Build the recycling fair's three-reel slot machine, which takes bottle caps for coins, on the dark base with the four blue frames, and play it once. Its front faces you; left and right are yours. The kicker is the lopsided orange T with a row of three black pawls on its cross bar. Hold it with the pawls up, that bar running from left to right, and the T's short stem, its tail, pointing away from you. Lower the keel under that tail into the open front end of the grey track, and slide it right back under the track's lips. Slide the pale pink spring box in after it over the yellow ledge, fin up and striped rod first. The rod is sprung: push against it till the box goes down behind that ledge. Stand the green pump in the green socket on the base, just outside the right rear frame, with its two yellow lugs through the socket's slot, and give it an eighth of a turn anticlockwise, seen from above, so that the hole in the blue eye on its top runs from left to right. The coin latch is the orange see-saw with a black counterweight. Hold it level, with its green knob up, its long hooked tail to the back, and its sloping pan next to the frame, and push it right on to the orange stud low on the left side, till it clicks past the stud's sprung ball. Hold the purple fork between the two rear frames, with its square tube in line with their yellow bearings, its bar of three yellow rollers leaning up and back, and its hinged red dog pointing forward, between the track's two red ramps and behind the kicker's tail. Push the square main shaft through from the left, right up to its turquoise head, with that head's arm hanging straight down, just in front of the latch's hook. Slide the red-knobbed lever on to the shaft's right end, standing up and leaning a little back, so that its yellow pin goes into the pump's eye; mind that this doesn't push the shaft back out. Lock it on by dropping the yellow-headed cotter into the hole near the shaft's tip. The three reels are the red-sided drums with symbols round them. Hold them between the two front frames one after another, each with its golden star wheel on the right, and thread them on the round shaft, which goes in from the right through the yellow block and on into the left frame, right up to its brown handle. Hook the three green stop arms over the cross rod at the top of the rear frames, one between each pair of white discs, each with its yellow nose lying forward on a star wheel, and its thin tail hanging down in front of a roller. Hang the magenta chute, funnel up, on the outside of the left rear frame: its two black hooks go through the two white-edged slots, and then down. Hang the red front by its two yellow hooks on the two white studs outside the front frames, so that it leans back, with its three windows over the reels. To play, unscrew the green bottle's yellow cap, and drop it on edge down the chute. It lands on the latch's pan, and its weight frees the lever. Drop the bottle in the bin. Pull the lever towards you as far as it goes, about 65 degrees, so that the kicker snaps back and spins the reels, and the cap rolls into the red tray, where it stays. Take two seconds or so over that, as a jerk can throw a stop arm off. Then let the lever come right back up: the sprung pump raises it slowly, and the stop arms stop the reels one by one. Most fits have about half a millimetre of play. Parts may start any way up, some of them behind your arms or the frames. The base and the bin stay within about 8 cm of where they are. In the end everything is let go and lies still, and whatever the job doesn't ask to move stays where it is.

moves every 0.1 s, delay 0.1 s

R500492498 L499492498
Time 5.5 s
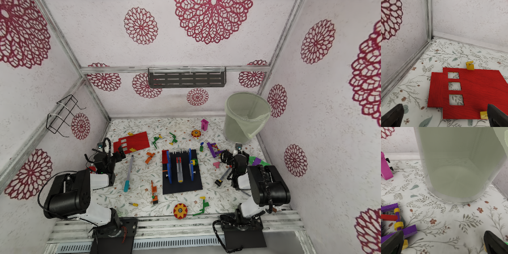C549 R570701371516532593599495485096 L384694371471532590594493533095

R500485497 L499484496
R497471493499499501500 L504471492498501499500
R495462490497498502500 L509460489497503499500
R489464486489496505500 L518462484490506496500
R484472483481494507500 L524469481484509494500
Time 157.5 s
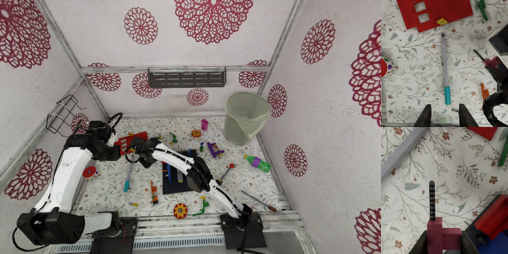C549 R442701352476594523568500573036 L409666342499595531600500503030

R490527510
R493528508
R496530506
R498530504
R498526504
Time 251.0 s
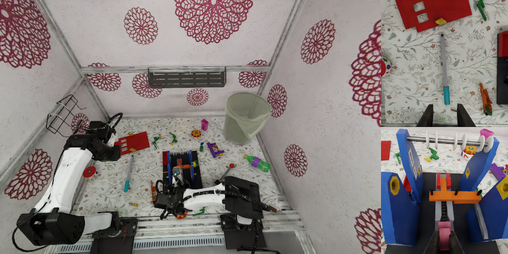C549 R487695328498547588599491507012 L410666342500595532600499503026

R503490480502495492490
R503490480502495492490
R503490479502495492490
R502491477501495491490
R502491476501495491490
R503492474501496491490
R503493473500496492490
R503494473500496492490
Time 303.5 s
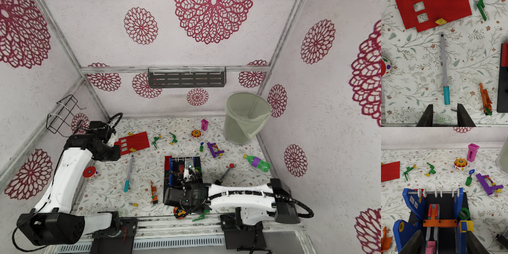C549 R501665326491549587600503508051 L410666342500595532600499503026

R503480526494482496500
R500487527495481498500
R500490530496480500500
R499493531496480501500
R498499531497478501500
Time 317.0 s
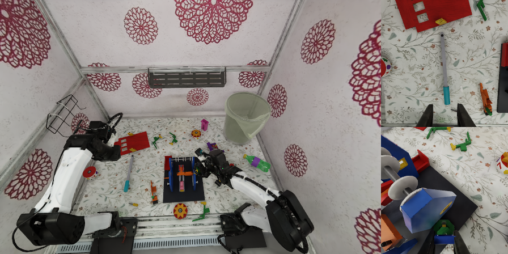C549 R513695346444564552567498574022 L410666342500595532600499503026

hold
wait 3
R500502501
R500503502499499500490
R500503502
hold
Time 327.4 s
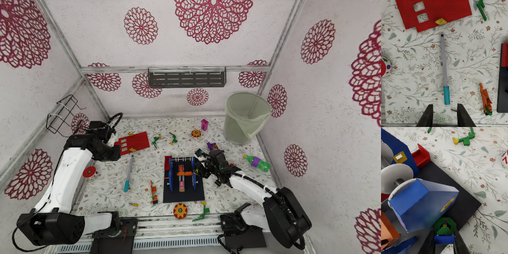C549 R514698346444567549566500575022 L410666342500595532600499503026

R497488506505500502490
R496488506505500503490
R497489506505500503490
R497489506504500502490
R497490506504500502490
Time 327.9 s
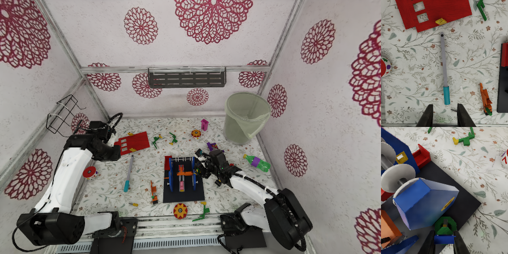C549 R514697345444567549566500575022 L410666342500595532600499503026

R497491506504500502490
R497492505504500502490
R497493504503500502490
R498495503
R499497502
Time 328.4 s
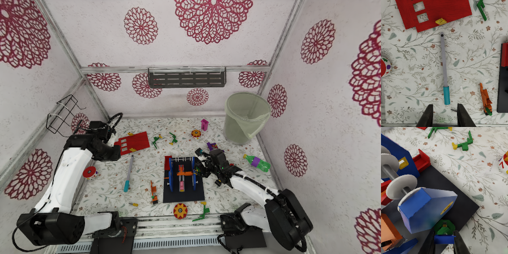C549 R513695346443565551566499575022 L410666342500595532600499503026

R499499501
hold
hold
hold
hold
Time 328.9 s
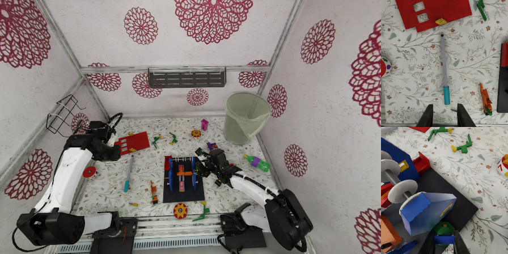C549 R513695347443564552566499575022 L410666342500595532600499503026

R500502500500499500490
R500503500499498500490
R500504500499496500490
R500505499499495500490
R499506498499495500490
R498505498499496500490
R498505498499497500490
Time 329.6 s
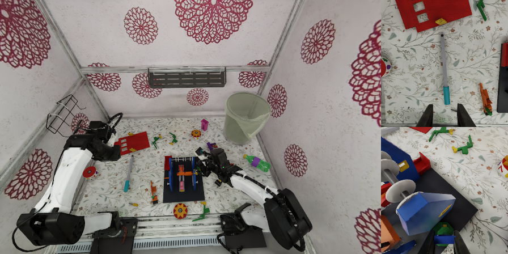C549 R513695347441563550564499577022 L410666342500595532600499503026

R499505498
R500505498
R500505498
R500504498
R500503498
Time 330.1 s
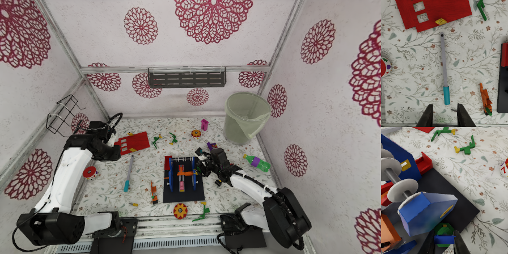C549 R513695347440563549563499578022 L410666342500595532600499503026

R501502498
R501502499
R501502499
R501502499
R501502499
R501502499
R501502499
R501502499
R501502499
R501502499
R501502499
R500502498
R500502498
R500502498
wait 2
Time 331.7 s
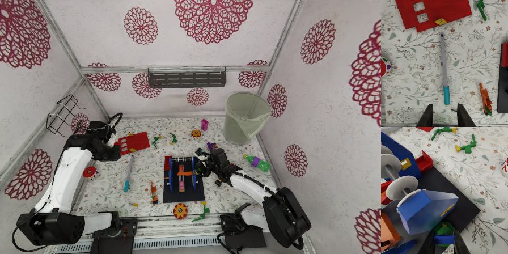C549 R513696347440563549563499578022 L410666342500595532600499503026

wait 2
R499501500
R499502499
R499504500
R499506501
R499506501
R500508501499500500490
R501510500
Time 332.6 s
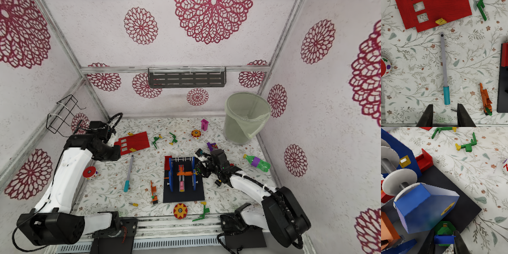C549 R513697347440563549563500578022 L410666342500595532600499503026

R501512498497500499490
R501514497497500498490
R502515496496500498490
R500500500500500500490
R500500500
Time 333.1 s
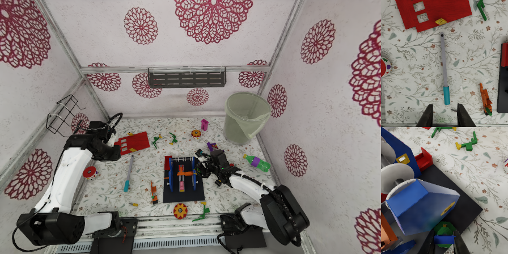C549 R513699347440563549563500578022 L410666342500595532600499503026

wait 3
R501501500
R502502500499499500490
R502504500499498499490
R501505498498496499490
R501507498498495498490
R501509497498494498490
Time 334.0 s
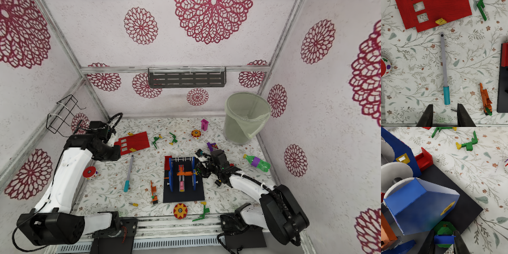C549 R513699347439563548562501578022 L410666342500595532600499503026

R501510496498495497490
R500510495498496496490
R499510495498500496490
R500510495498503496490
R501510496498507496490
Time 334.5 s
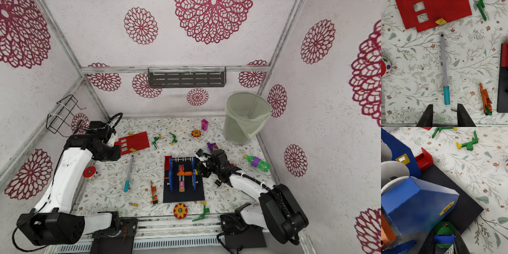C549 R513699347439563548562502578022 L410666342500595532600499503026

R502509496498509497490
R503507497497511498490
R504507498497512499490
R504507498497512499490
R504507498497511499490
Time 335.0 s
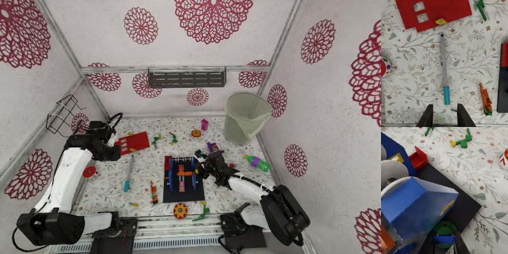C549 R513699347445564554569499572022 L410666342500595532600499503026

R505507498497505499490
R505507498497500499490
R505507498497495499490
R503507497497492499490
R502507496497493499490
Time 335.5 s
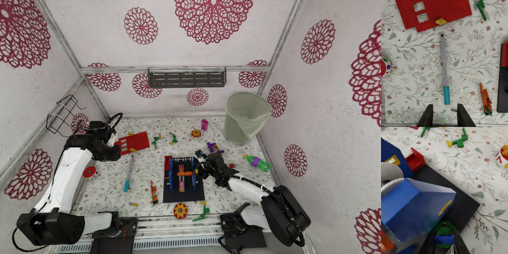C549 R513699347444563554570500572022 L410666342500595532600499503026

R502508496497495498490
R502508497497497497490
R502508497497498498490
R502508497497499498490
R502508497497499498490
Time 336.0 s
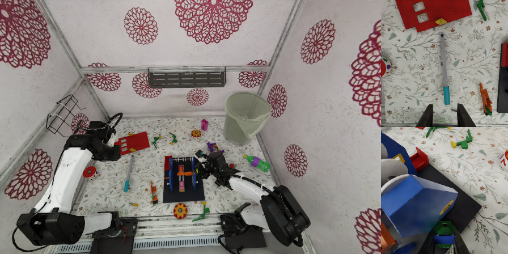C549 R513699347442563552567500574022 L410666342500595532600499503026

R502508497497500498490
R502507497497500498490
R502507497497500498490
R502506497497497498490
R502505497497495498490
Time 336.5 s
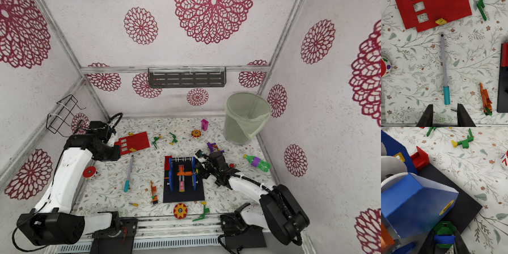C549 R513700347442563551566500575022 L410666342500595532600499503026

R502505497497493498490
R502504497498492498490
R502504496499491498490
R502503496499491498490
R502503496499491498490
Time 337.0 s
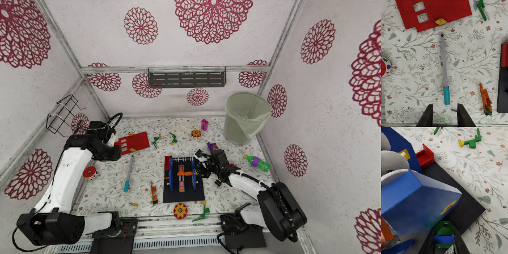C549 R513700347437564545558501581022 L410666342500595532600499503026

R502503496499491498490
R501503497499490498490
R501503497499490498490
R502502497499490498490
R502502496499491499490
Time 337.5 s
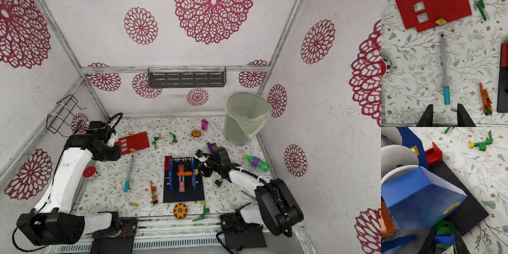C549 R513700347432564536548501588022 L410666342500595532600499503026

R502502496499491499490
R502502496499491498490
R501501497499491498490
R501501497499491498490
R502501497499491499490
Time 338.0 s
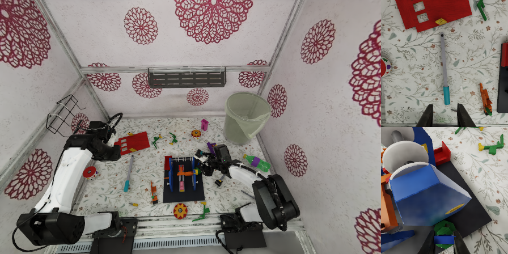C549 R513700347429564529539501592022 L410666342500595532600499503026

R502501496499491499490
R501501496500490499490
R501501497500491499490
R501501497500491499490
R501500497500491499490
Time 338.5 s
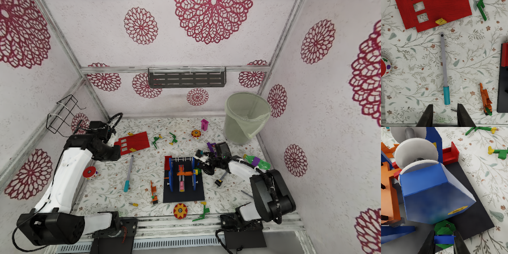C549 R513700347426564521528501596022 L410666342500595532600499503026

R501500497500490499490
R501500497500490499490
R501500497500490499490
R501499497500491499490
R501499497500491499490
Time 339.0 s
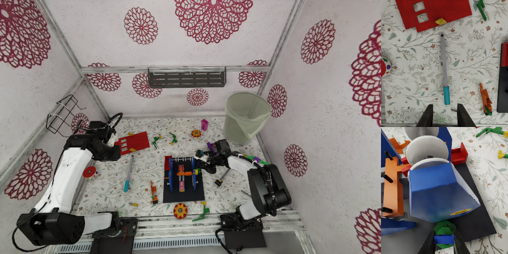C549 R513701347424564512516501599022 L410666342500595532600499503026

R501499497500491499490
R501499497500490499490
R501499497500490499490
R501499498500490500490
R501499497500491500490
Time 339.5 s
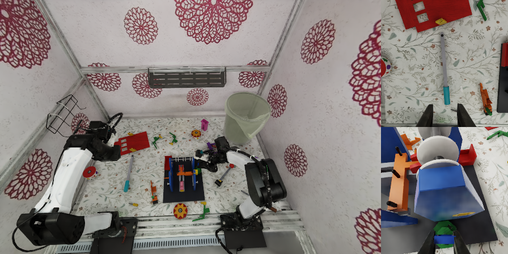C549 R513700347423564502503501600022 L410666342500595532600499503026

R501498498501491500490
R501498498501490499490
R501498498501493500490
R501498498501496500490
R501498498
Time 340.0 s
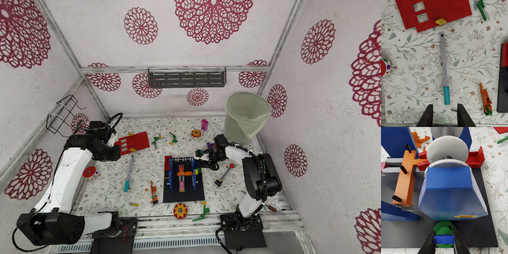C549 R513700347423564495494501600022 L410666342500595532600499503026

R501498499
R501498499
R501498500
hold
hold
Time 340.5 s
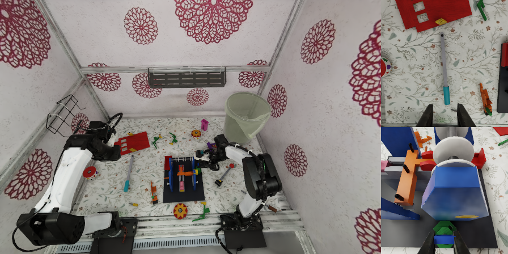C549 R513700347423564494493500600022 L410666342500595532600499503026

hold
hold
hold
R500499500500500499515
R500500500500500499515
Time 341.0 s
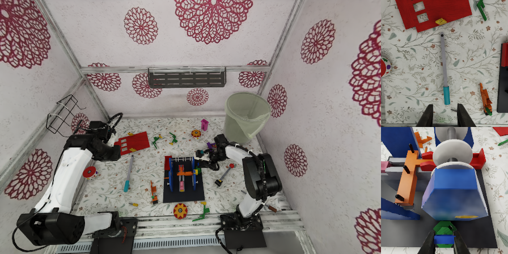C549 R513700347423564494493500600022 L410666342500595532600499503026

R500500500500500499514
R499498502
R498498503
R498498503
R498498503
R498498503
R499498502
R498498502
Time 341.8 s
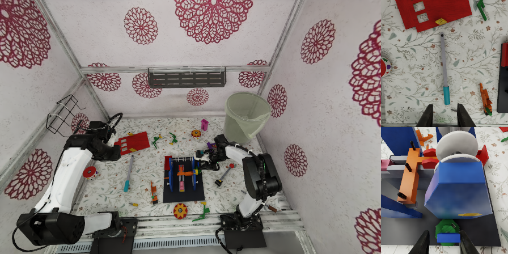C549 R514701346424565493493502600036 L410666342500595532600499503026

R499498502
R499498501
R499498501
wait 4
R503497500 L507505493500503500500
R505494500 L514510486499506501500
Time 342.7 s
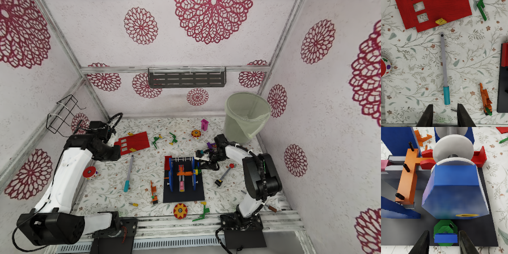C549 R514700347424565494493501600036 L410666342500595532600499503026

R508490500 L522517477499509501500
R512488499 L527518474499511501500
R514487497 L527519473500511501500
R510491494 L517513484501506501500
R512489492 L516514484501505502505
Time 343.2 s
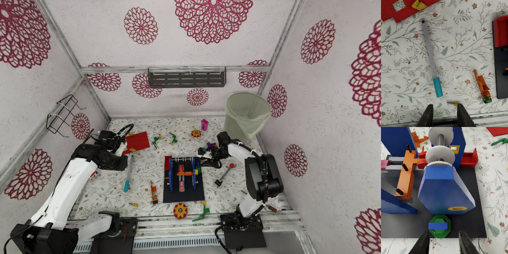C549 R517696350424565497494498600036 L420672332504596528599499487026

R515485491497499501500 L519516483500506502505
R520481493497500501500 L524520477500508502500
R514485492497500502500 L516514484500505501500
R510489490495504501500 L515514484500504501500
R508492488493508499500 L518516483500505502500
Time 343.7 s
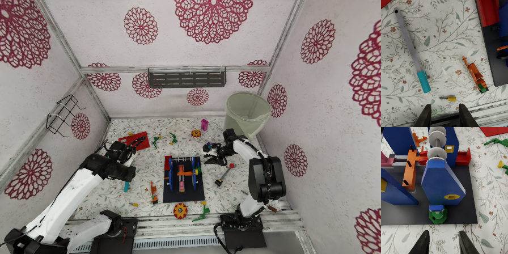C549 R523691350424566499495497600036 L429678323506596527597501475031

R511492490492512498500 L525521475499508502500
R510498490492511498500 L516515483500504501500
R512504490490513497500 L515514485501503501500
R513506490488514496500 L517516484501503501500
R516504492489517495500 L524521476500507502500
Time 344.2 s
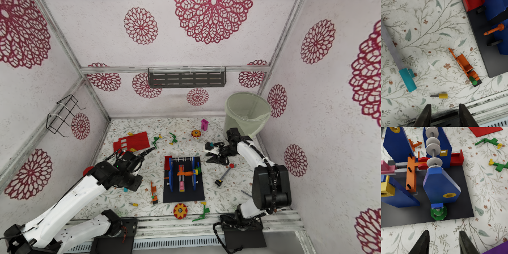C549 R526686349426566506508499600036 L439685314508597524592502461031

R513504493491513496500 L516516484500503501500
R515503493490516496500 L515515485500502501500
R518503493488520495500 L517516484500503501500
R516505493489517495500 L514515486500503502500
R517502493489519495500 L511514489500501502500
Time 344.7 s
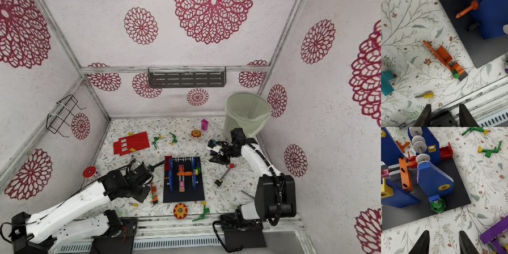C549 R531681349431570517527503596036 L448691305510597521586502448031

R519503493488521494500 L509512492501500502500
R523501493487525493500 L507519496
R525500493487527493500 L504526501
R526500494486528493500 L501531508501497501500
R526499496486529493500 L502532511501497500500
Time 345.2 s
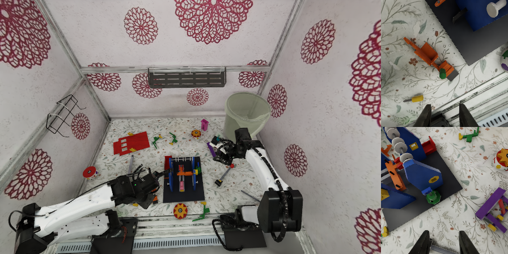C549 R536678348440575527548507587036 L451697303509598520584503446031

R526497497487529493500 L502522510502497500500
R527493499489529492500 L503512507
R527492498490529492500 L502504505
R527492498490529492500 L499503504
R527493497490529492500 L497503502
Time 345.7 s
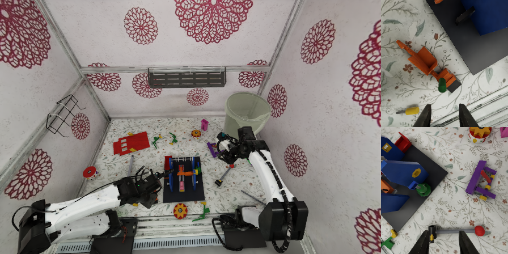C549 R544674348457583535574511567036 L452703305510597521585502448031

R527492498490529492500 L496504502
R527492497490529492500 L496504501
R528492497490529492500 L496503501
R526494497491527492500 L498501500
R524497497491524492500
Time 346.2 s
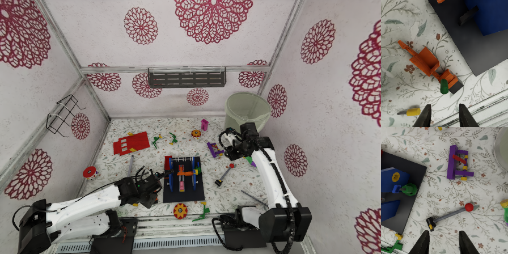C549 R553668347478589539593508535036 L452703305508597522586504448031

R521500498491521493500
R515502498493515495500
R513502499494513495500
R512502499495512495500
R512500500495512495500
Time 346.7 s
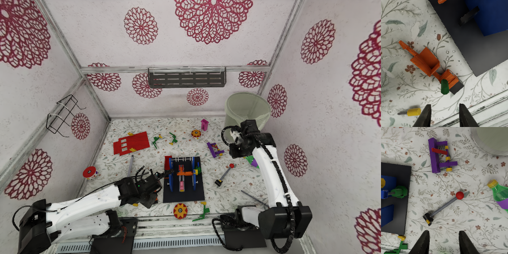C549 R557666347489592537598505518036 L452703305508597522586504449031

R513499501495512495500
R513499501495512495500
R510501501496509496500
R508503500497506496500
R506505500497504497500
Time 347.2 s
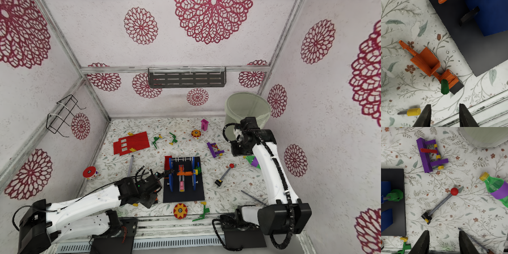C549 R559664347495594534600503507036 L452703305508597522586504449031

R505504501498502497500
R504504502498502497500
R504504502498502497500
R503503502
R502502501
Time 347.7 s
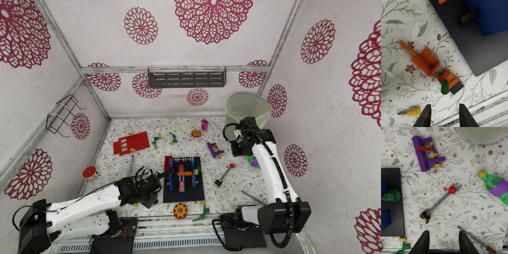C549 R560665347498594533600501504036 L452703305508597522586504449031

hold
hold
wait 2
L500505501
L500510502
L501518504500499499500
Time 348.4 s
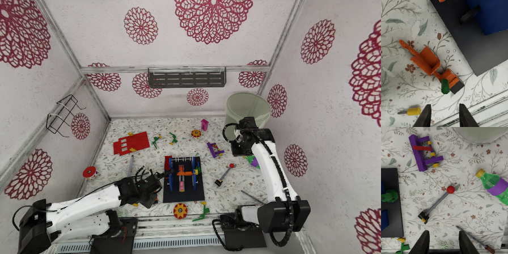C549 R561665347499595532600500504036 L451705305507597521586505449031

L503519506
L506517508501499496500
L508510507502500496500
L510507507502501495500
L509507506502501496500
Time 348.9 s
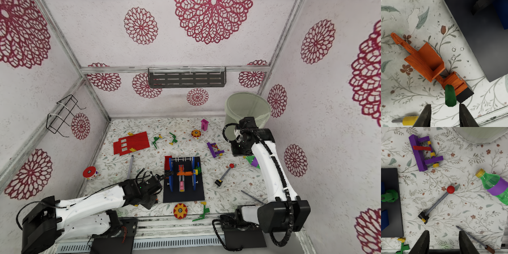C549 R561665347499595532600500504036 L450711305505598521587506451031

L508508506501501497500
L507508506501501497500
L507508506501501497500
L506508506501501497500
L506506505501502497500
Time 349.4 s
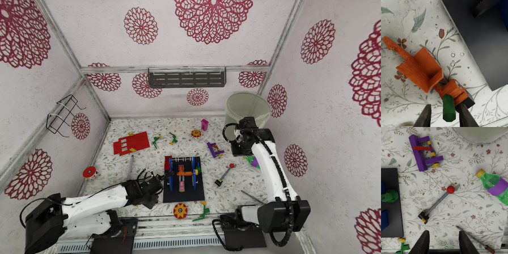C549 R561665347499595532600500504036 L450714306506598521587505451031

L506503504501502497500
L506501503501502497500
L505500503501502497500
L504500502
L504500502
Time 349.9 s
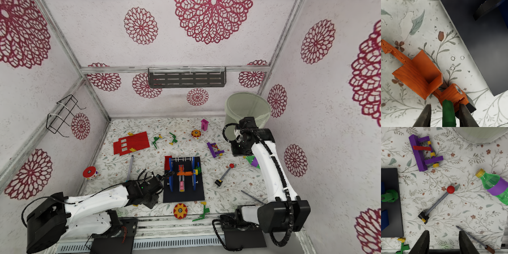C549 R561665347499595532600500504036 L451716307507597522587505451031

L504500501
L504499501
L502500500
hold
hold
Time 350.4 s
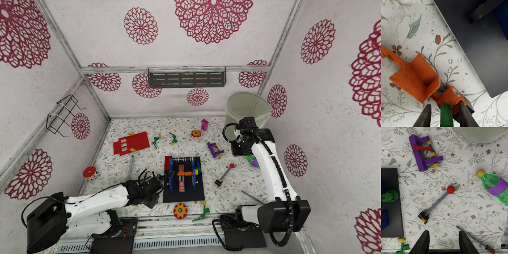C549 R561665347499595532600500504036 L452716308509597522586504450031

L500499500500500500470
L500499500500500500470
L500499500500500500487
L500500500500500500490
L500500500500499500490
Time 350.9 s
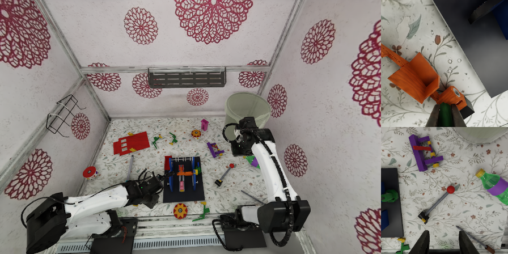C549 R561665347499595532600500504036 L452716308509597522586503450011

L500500500500500500490
L500498499
L501497499
L500488499
L500479500
L500467500
L502460502
L500470501
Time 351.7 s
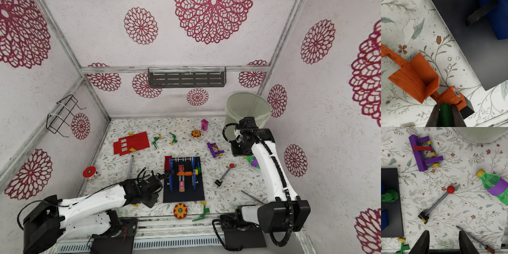C549 R561665347499595532600500504036 L453708308511597523586502450011

L497484499
L495494497498500503490
L497496498
L499495500
L501494501
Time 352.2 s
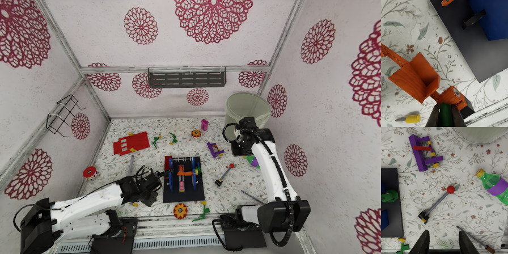C549 R561665347499595532600500504036 L451706307509597521586503450011

L502494502
L502496502
hold
hold
hold
